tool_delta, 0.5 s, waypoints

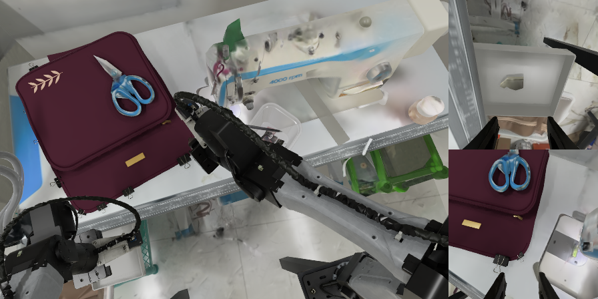R -63 612 229, -51 69 52, 70 -1 71, 35. L -288 726 -21, -1 100 -1, 36 0 -93, 54. Camera 751, -1 95 31, 100 1 0

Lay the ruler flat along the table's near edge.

R417576391487510511501 L500500500500500500501
